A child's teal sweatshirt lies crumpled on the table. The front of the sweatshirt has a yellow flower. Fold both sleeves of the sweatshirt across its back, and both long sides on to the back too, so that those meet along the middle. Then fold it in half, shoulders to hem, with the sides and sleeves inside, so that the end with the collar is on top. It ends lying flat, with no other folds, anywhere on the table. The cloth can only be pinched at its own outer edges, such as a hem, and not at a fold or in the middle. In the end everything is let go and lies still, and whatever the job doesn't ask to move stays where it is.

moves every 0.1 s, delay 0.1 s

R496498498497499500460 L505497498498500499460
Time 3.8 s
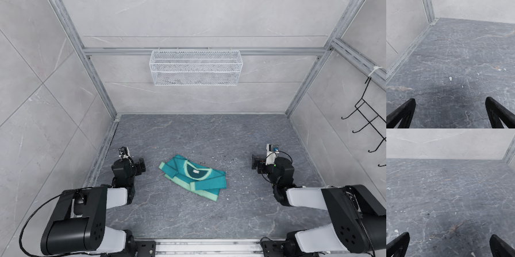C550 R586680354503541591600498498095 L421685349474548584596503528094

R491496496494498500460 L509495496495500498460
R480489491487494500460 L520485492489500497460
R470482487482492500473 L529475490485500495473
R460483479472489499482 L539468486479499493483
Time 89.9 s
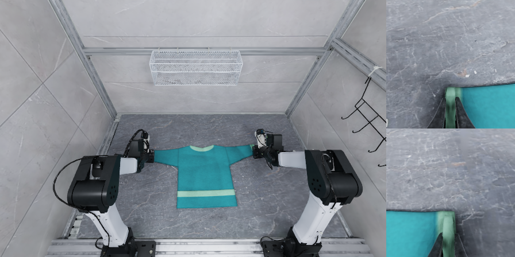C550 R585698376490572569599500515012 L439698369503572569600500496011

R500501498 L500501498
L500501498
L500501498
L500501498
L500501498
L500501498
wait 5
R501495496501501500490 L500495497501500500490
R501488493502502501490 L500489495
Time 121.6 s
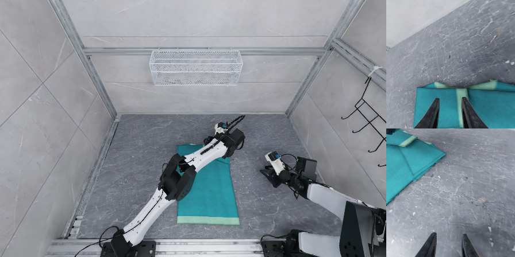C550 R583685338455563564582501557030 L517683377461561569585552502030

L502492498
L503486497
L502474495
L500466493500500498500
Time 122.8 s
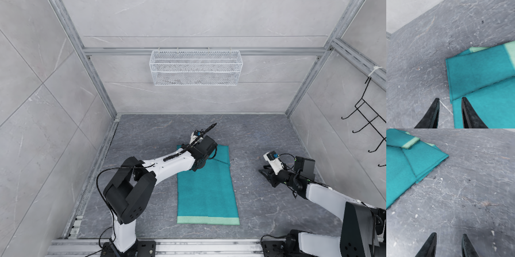C550 R580685339454562564581501558030 L486677355472570566590543493030

R471506497494521498500 L455500481506513475500
R471506498493527498500 L455499480506513476500
R474507500493531498500 L456499480506514477500
R478507502493535497500 L457501478506516478500
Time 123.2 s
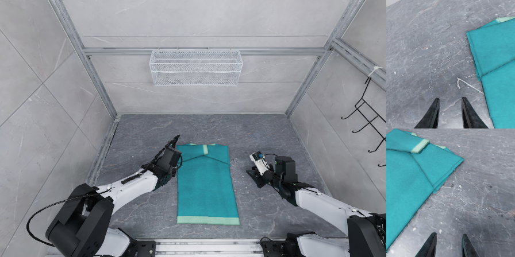C550 R564685336460566563585502552030 L463682343488575565596524489030

R480506505494537497500 L462501480506516480500
R480503508495537497500 L469500481506517482500
R485502508496536497500 L485496489506518486500
R490503506497534496500 L496494494507517490500
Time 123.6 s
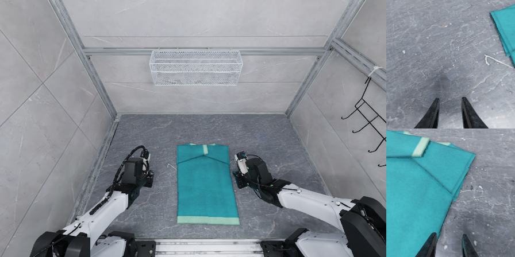C550 R549687336475572565594503533030 L443686333503575566599507488030

R499503504498529496500 L508493500506516493500
R506504502499523495500 L512493502506513495500
R514503501500517496500 L511492504505509496500
R516502501500513496500 L508493504505506497500
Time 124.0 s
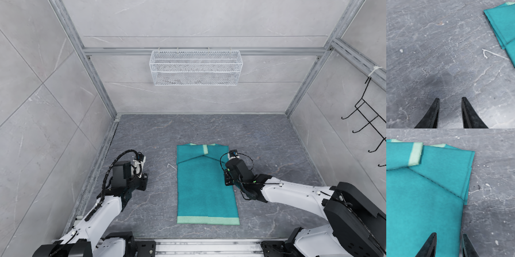C550 R542687337489575566599503513030 L442686332513574566598502479030

R515501501500509496500 L506493504505505497500
R513501502501507496500 L505493504505504498500
R511501502501506496500 L504493505505503498500
R511501501501505496500 L503494505504502499500
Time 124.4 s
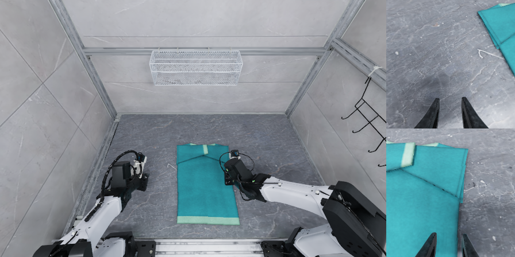C550 R544687337493575566600503508030 L443686332517573566597500475030

R509501501501504496500 L501496504
R506500501501503497500 L500498502
R504500501
hold
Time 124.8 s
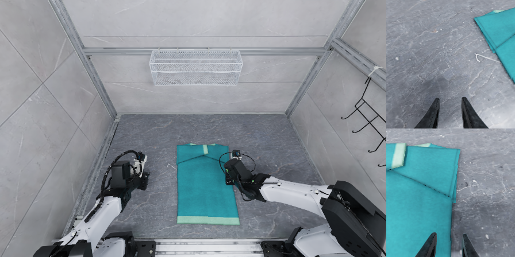C550 R546688337498575566600499504030 L444684333519571568596500474030

hold
hold
hold
R497505503
R495511505499501501500
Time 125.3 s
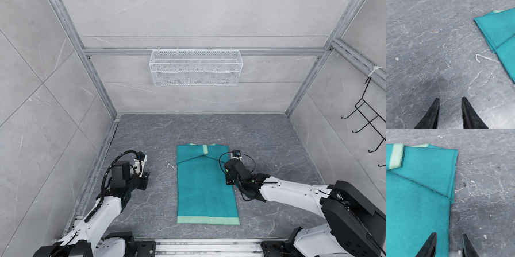C550 R547688337499575567600499503030 L444684333519571568596500474030

R495516506
R495514507
R495510507502501504500
R495508507502501504500
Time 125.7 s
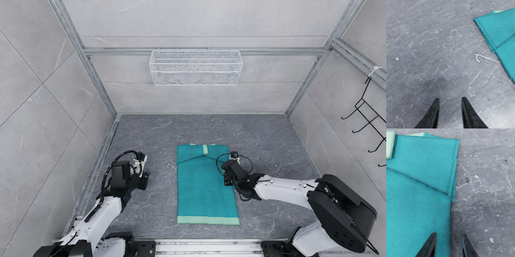C550 R546693338501576565600497503030 L444684333519571568596500474030

R496508505502501503500
R498509503
R499509502
R500509502
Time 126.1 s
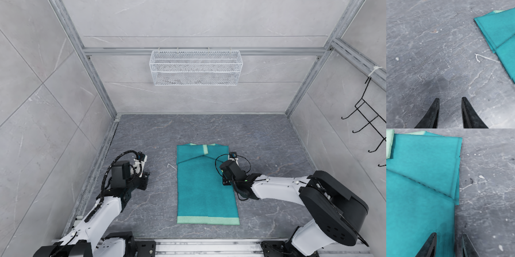C550 R545696339500576565600498502030 L444684333519571568596500474030

R501508500
R502507499500500501495
R503505498500500501495
R504505497500500501495
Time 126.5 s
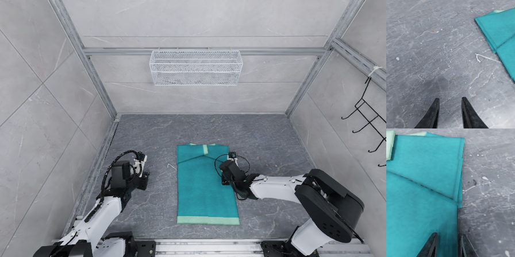C550 R544697340499575566600499502027 L444684333518571568597500474030

R504506497499500501495
R504506497499500501495
R502504498499500501495
R500502499500499501495
